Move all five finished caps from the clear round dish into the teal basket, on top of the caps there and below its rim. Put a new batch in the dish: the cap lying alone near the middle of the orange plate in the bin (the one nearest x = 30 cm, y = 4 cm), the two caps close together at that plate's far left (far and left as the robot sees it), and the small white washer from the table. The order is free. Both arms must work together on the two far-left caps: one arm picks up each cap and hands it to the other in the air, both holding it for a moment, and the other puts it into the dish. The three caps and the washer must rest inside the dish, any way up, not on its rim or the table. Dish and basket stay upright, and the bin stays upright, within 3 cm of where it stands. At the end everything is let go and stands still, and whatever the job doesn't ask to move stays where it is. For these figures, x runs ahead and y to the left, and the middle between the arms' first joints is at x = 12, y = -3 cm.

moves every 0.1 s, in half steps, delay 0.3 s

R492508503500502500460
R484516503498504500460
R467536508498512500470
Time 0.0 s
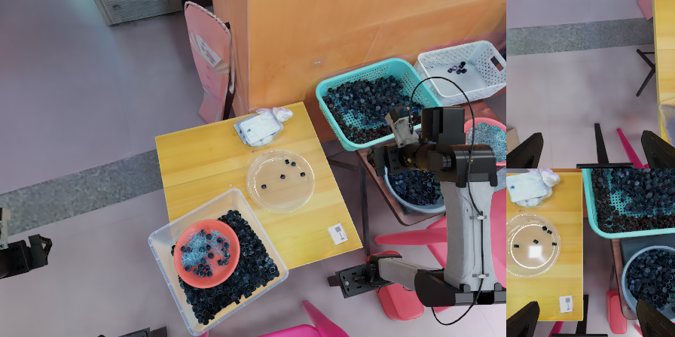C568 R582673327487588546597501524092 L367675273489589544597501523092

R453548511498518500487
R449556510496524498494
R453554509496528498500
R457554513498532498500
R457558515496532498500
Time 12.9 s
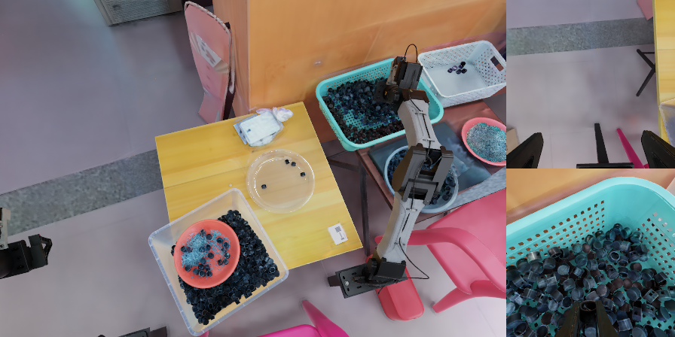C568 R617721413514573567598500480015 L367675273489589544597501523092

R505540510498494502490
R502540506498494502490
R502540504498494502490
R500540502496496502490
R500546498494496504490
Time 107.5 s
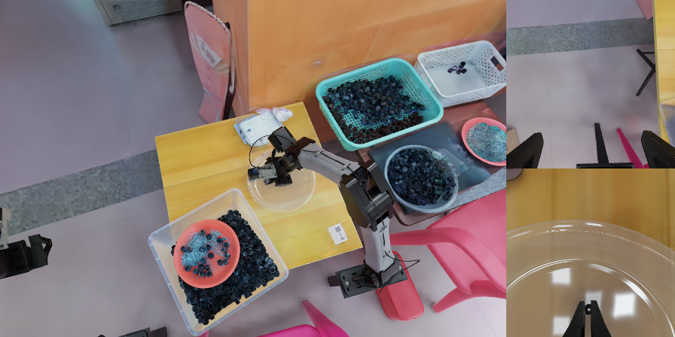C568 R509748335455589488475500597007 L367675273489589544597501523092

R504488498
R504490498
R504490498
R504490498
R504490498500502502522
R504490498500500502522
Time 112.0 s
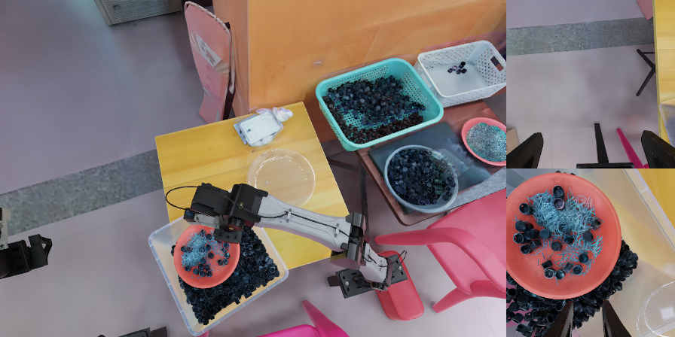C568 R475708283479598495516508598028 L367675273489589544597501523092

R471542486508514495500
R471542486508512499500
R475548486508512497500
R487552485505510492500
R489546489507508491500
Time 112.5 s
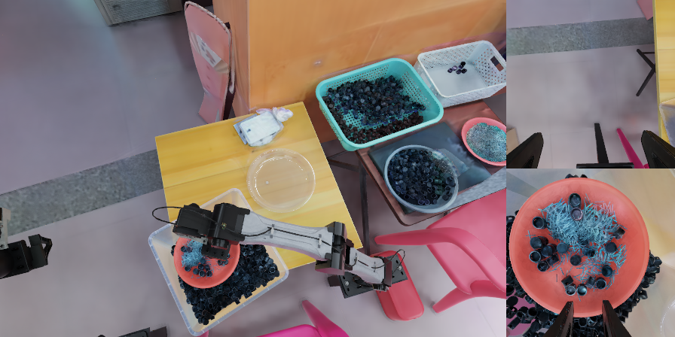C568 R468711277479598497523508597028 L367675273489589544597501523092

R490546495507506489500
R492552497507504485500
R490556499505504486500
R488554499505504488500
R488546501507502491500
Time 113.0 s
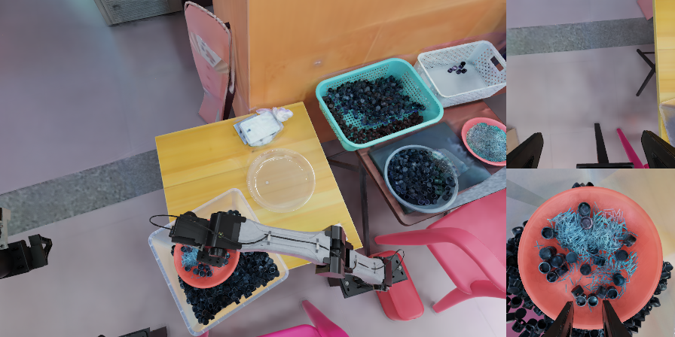C568 R467714273481598497526508596028 L367675273489589544597501523092

R488542501508502493500
R490538501508502493500
R490538503508502493500
R492538503508502493500
R490538503508502493500
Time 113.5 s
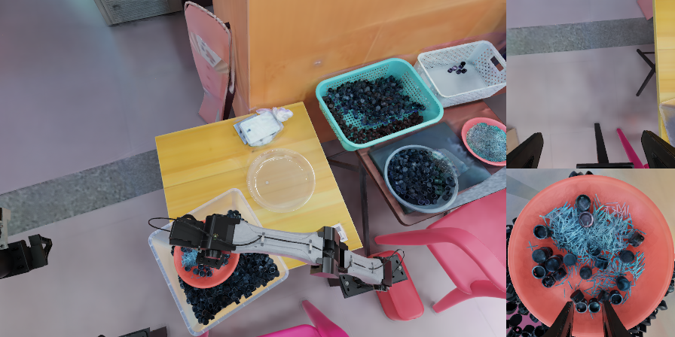C568 R466717273483599496527508596028 L367675273489589544597501523092

R492538503508502493500
R492538503508502493500
R494534502506500494500
R500526502504500494500
R500514504
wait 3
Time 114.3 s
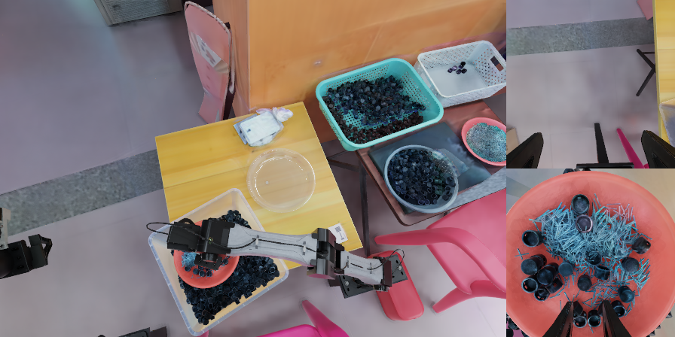C568 R466722273486599500528504596028 L367675273489589544597501523092

hold
R504506496
R503510492498500502500
R505508488496500504500
R505492486497500508500
R505480488497500510500
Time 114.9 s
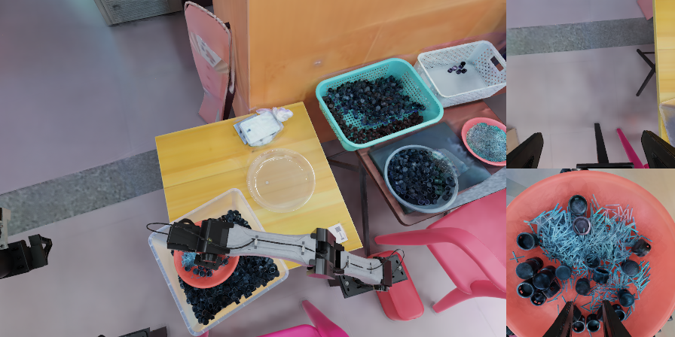C568 R465726273487599500528504596028 L367675273489589544597501523092

R505486490496500506500
R503484492498500506500
R501482492498500506500
R503486492498500506500
R503490492
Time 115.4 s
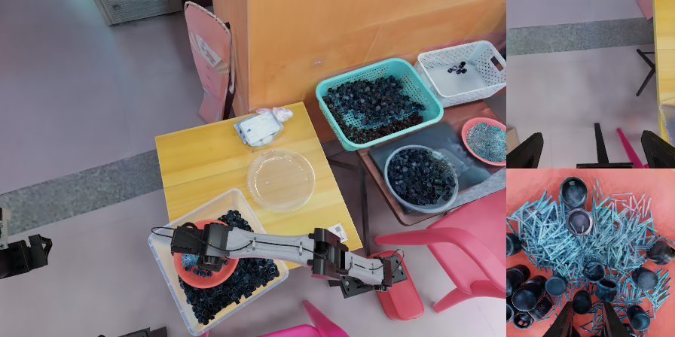C568 R466730273486599500528504596028 L367675273489589544597501523092

R505494492
R503496492496498502495
R501498492496498500495
R503498492
R504498494
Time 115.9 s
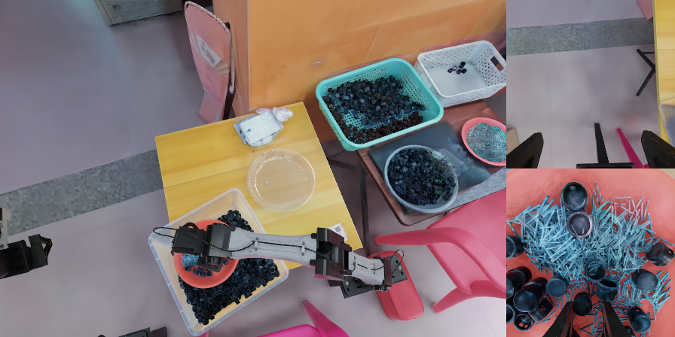C568 R465730273483599500528505596027 L367675273489589544597501523092

R504498494
R504498494
R504498494
R504498494
R504498496
R504498496
R504498496
R502498496
R502498496
R500498496
R500498498
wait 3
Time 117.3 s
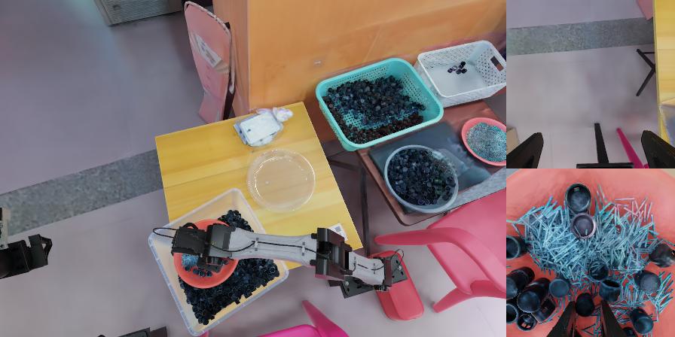C568 R465730272483599499528506596024 L367675273489589544597501523092

hold
R500498500502500500484
R500498500502500500484
R500498502502500500493
R500498502502500500494
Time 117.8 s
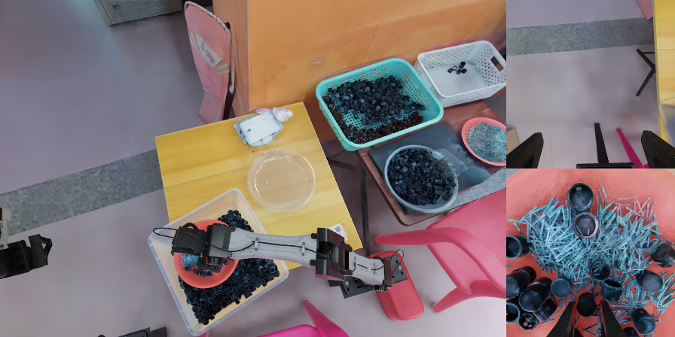C568 R465730271483599498528507596015 L367675273489589544597501523092

R500498502502500500494
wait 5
R498484502 L508502499498504500460
R498468502 L516506501498510502460
R490450505502500506490 L542516501494524504462
R480438507503500512490 L564526501491538509480
R496438524503500510490 L572528499489546511491
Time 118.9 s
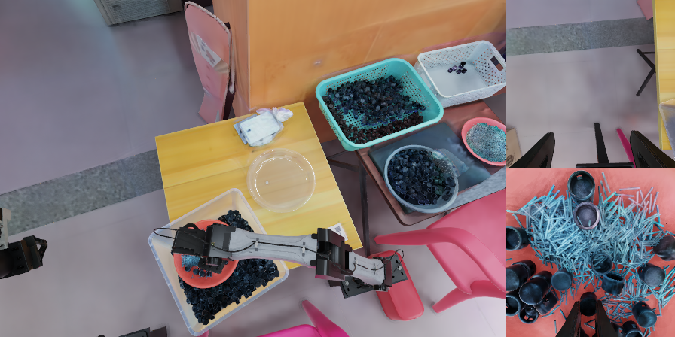C568 R468728271488599497528506596014 L368675274489589544597501522053

R509436539505500510490 L568524497491546513500
R511448541505500510490 L548518497493534513500
R520440557505500514490 L552522496493536513500
R531428570505500518490 L560524496491540513500
R546424577505500518490 L570528497491548515500
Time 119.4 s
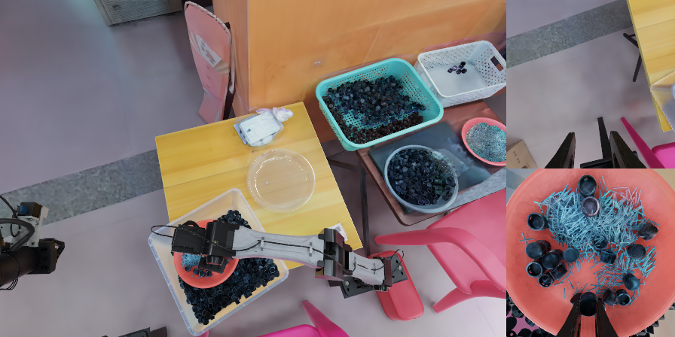C568 R470721272488599497526506596014 L382680275498592540600504494033

R548430577505500516490 L572528499491548515500
R545442573505498514490 L570532499489548515500
R547450571503498512490 L570532501489548515500
R551452571503496512490 L571538505487550515500
R553452568503496512490 L571542505487550515500
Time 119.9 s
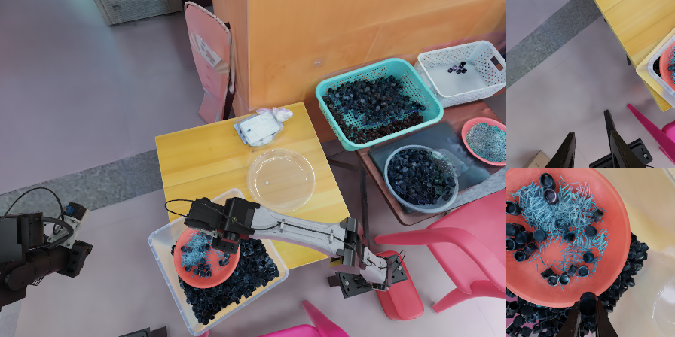C568 R479710284483599500527504596014 L397684274504594535593509464033

R555454566503496512490 L571542505487550515500
R555460564503496512490 L571540505489550515500
R557474564501496512490 L571538507489550515500
R557484566501496512490 L573536507489552515500
R553500564501494512490 L573534509491552515500
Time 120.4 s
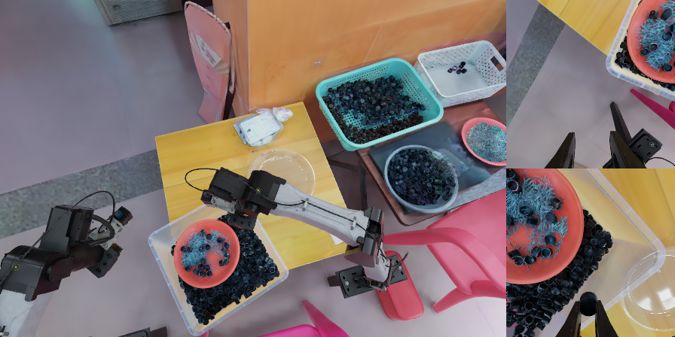C568 R490704298480598503527503596015 L414691275508597525574511434033

R548512561503494512490 L575526511493552513500
R544528553503494512490 L577520513495552512500
R539538547503494512490 L577520513495552512500
R537544541501494512490 L575526509493552513500
R537548539501494512490 L573530507493554513500
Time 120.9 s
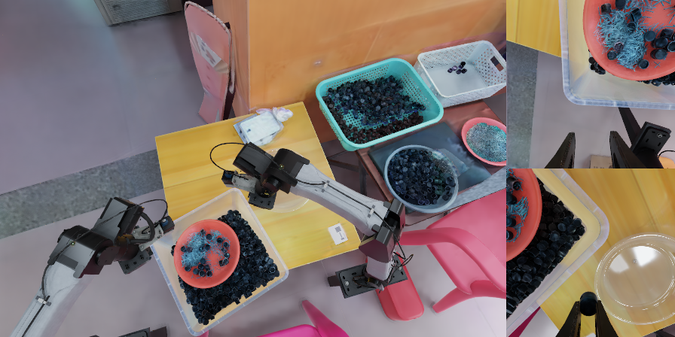C568 R501708311478597504527502596015 L430698275507599513546508412033

R535548540503494512490 L563538508493552511500
R535548540503496512490 L555544506493550511500
R533550538503496512490 L534542506495542508500
R533552536503496512490 L524536504496534506500
R526552528503496512490 L517530507498530504500
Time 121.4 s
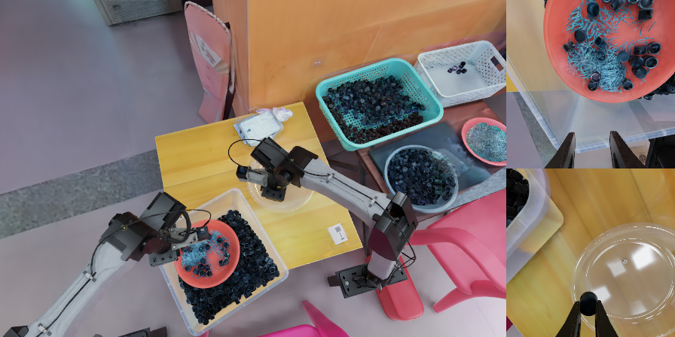C568 R509722320475597504525502597015 L444706276503600504515504401033

R522554523503496512490 L512536501496528506500
R513544515501498510490 L510544499494526506500
R511534511499498508490 L506550496493522509500
R505530510499498508490 L504552496495516508500
R505536510499500508490 L502550494494510506500
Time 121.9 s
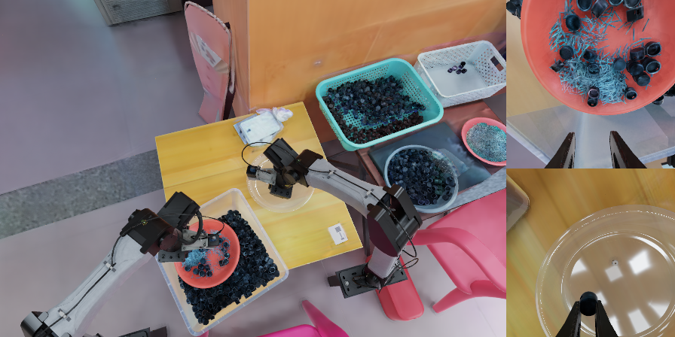C568 R514735325472596506523500597015 L448711277502600503497503400033

R507542508496500506490 L500542494496508506500
R508544505496500504490 L500534494496506504500
R508536505 L500528494496504504500
R506532504 L500522494496504504500
R504528506496502504490 L500518494496504504500
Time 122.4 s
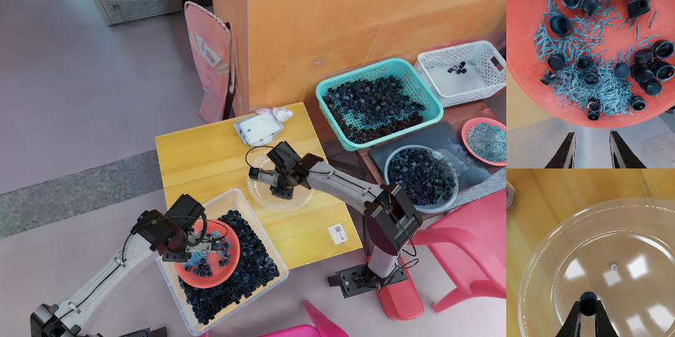C568 R514740326469595508522499598015 L448718278501600501492501400033

R504530506496502504490 L500516496496504504500
R506530506494502504490 L500516496496504504500
R506528506494502504490 L500516496496504504500
R504524506496502504490 L500514494
R504520504 L500510496
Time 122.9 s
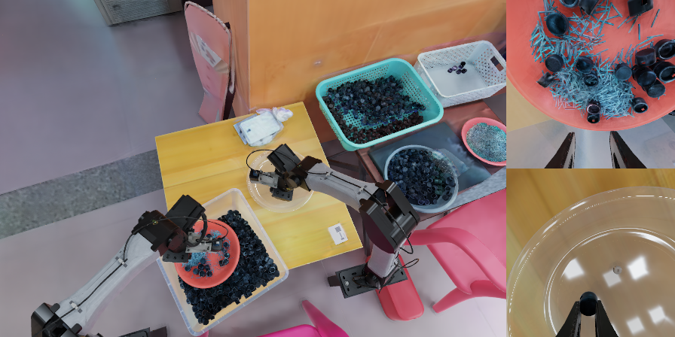C568 R514744326469595508522499598015 L448719277501600501491501400033

R504518504 L500504500
R504516504
R504516504
R504516504
R504516504
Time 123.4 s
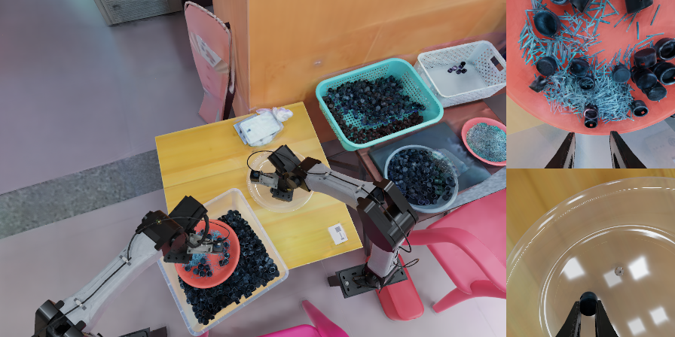C568 R515745326469595508522499598015 L448721277499600499490499401033

R504512502496502502524
R502506502496502502524
R498502500498500502516
hold
hold
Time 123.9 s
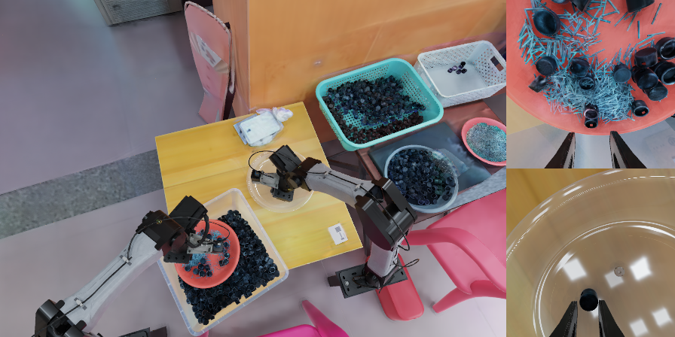C568 R515747327468595506523501597037 L448721277499600499490499401033

hold
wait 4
L502510498502498496500
L502520496504498494500
L497520490
L495510488
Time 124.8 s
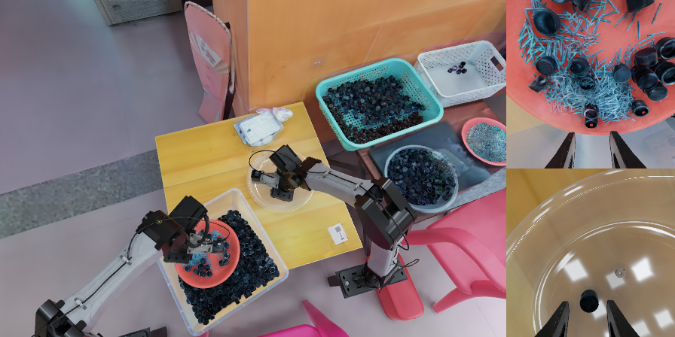C568 R515747327468594506523502597037 L449721277500600501490501401033

L500504494
L499504492
L499502492
L499502492
L500502494
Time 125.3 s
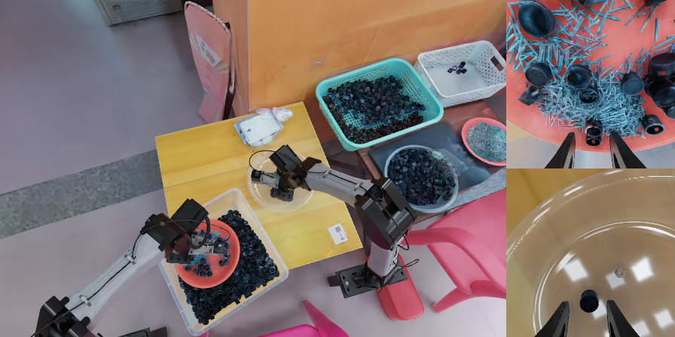C568 R515747327468594506523502597037 L448727277500600500490500401033

L502500494
L502498496
L502494498
L502494496
L502494496
